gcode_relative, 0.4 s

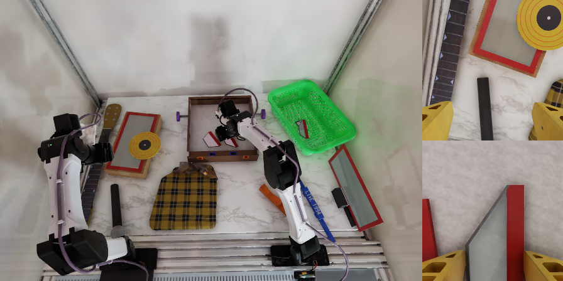R 511 -65 41, 36 16 -92, 41 -91 0, 46. L 296 389 251, 40 8 -91, 18 -98 -1, 60. Camera -104 1 986, 52 0 -85, -2 -100 -1

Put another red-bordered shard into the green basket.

T1 G91 G1 X-0.2 Y0.8 Z45.1 A1.8 B-3.6 C0.0 S34.7
T2 G91 G1 X0.0 Y0.0 Z0.0 A0.0 B0.0 C0.0 S60.3
